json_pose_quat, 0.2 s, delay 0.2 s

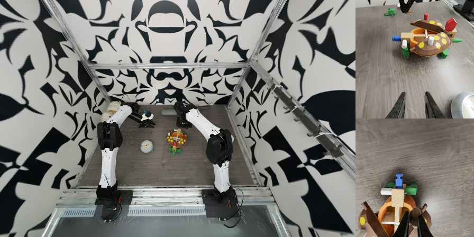R 406 -111 138, 26 -4 -96, -16 -99 0, 10. L 429 118 120, -20 -83 -52, -97 22 1, 24. Camera -54 -57 801, 63 -1 -78, -1 -100 1
{"right": {"position": [0.406, -0.111, 0.138], "rotation": [0.009, 0.988, -0.082, 0.132], "gripper": 0.010}, "left": {"position": [0.429, 0.118, 0.120], "rotation": [0.387, 0.545, -0.679, 0.303], "gripper": 0.024}}

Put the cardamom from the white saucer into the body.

{"right": {"position": [0.382, -0.063, 0.147], "rotation": [0.001, 0.991, -0.009, 0.131], "gripper": 0.000}}
